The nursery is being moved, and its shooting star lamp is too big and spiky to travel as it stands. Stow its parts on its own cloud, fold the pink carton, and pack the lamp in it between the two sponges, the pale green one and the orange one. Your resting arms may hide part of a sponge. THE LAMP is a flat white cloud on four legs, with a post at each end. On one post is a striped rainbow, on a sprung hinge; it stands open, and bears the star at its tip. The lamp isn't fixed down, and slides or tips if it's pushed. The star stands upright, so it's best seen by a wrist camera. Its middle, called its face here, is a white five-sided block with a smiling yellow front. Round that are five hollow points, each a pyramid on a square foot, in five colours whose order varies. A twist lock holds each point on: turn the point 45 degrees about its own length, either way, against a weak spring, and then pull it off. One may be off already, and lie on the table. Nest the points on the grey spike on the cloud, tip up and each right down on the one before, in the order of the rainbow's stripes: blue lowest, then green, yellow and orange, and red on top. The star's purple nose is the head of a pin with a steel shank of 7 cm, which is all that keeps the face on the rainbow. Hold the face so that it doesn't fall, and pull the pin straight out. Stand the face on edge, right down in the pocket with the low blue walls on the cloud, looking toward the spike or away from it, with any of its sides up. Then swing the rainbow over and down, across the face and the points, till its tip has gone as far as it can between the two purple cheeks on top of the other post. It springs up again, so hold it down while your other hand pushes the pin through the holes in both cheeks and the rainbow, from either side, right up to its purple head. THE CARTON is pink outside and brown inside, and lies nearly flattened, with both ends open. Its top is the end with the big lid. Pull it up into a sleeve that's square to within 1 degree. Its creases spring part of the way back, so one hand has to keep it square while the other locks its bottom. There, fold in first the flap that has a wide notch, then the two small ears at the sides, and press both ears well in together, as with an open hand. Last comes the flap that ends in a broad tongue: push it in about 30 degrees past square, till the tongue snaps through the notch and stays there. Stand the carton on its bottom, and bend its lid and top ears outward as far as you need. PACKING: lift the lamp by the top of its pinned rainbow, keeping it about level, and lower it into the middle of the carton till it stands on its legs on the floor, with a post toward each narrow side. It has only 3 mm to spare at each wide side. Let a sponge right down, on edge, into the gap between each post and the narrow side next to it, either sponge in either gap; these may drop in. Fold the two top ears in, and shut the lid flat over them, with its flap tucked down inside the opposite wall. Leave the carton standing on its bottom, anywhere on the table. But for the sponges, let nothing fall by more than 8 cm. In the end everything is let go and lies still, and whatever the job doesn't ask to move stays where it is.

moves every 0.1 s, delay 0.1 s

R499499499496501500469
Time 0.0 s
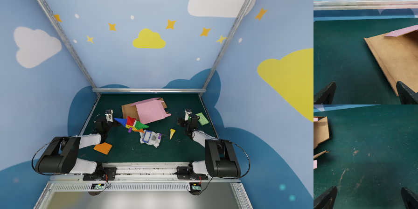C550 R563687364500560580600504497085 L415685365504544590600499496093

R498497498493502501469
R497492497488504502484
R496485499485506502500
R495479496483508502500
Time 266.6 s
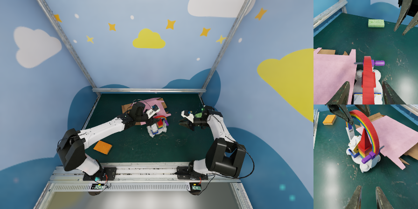C550 R544659340420553526531499595020 L505656346578552535540501409050

L501498501
L502498499500500499460
L503498498500500499460
L502498498500500499469
L501498500501500499486
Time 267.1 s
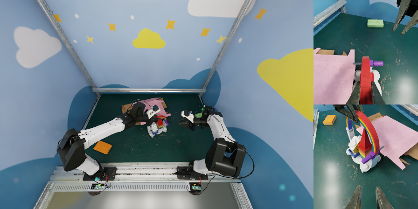C550 R544659340420553526531499595020 L506656345578552534540501408014

L501498500501500499487
L501498500501500499487
L501498500
L501498500
L501498500
L500498500
L500498500
L501498500
L500498500
L500498500
L500498500
L500498500
L500498500
L500498500
L500498500
hold
L500498500
L501498500
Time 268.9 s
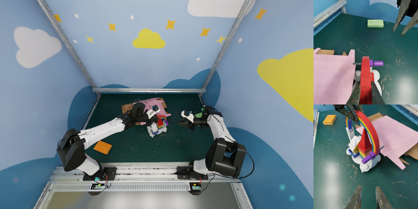C550 R544659340420553526531499595020 L506656345578552535540501408014

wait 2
L502490502503500498490
L504481504505500496490
L507467507508500493490
L509452510512500489490
L513444505513500488490
L516435500514500486490
L518431488513501486490
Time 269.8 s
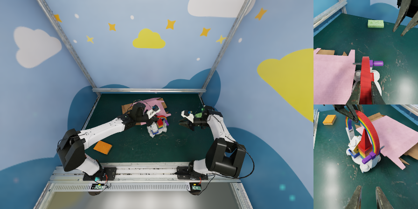C550 R544659340420553526531499595020 L507656344578552536541502409014

L518428477512502486490
L514429480512503485490
L509430489511502485490
L503429486511502484490
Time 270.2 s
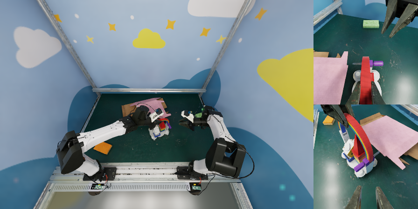C550 R544659340420553526531499595020 L511654336578552533538501408014

L499430477511503485490
L499432480512503485490
L502433482511504484490
L505435478510504484490
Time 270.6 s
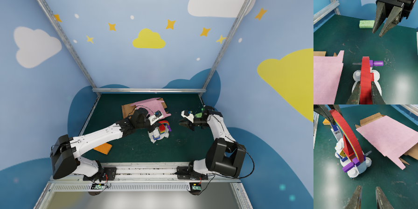C550 R544659340420553526531499595020 L510652330579552532537502407014

L505437470509505484490
L504438470509505484490
L505438465508505483490
L507440464508504483490
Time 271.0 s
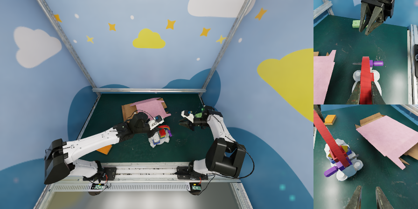C550 R544659340420553526531499595020 L510651318580553527532501405014

L506442472508503483490
L507444471507503483490
L507445470506502483490
L506445478507501483490
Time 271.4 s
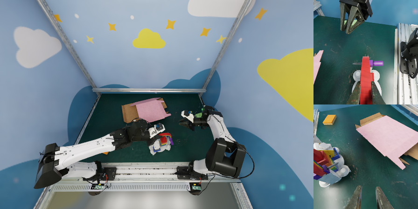C550 R544659340420553526531499595020 L511651306582553523527500404014

L505451483506500483490
L505457488505500484490
L504467496505499485490
L506472503506498486490
